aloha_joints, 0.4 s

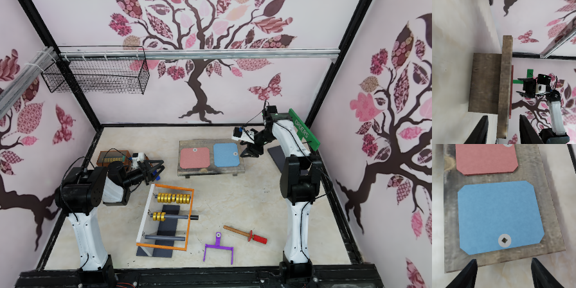R joints 3 129 119 -69 -36 -80, 475 -185 134, 13 60 -79, 99 -11 9, 61. L joints 1 123 44 70 57 -84, 434 175 83, 55 -83 -10, 6 -8 100, 35. Camera -124 -51 889, 64 -2 -77, -2 -100 0
[0.016, 2.141, 0.762, 1.228, 1.001, -1.461, 0.37, 0.055, 2.257, 2.081, -1.202, -0.632, -1.395, 0.65]

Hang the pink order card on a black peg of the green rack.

[0.009, 2.163, 0.793, 1.273, 1.024, -1.489, 0.36, 0.063, 2.441, 2.353, -1.476, -0.626, -1.552, 0.64]
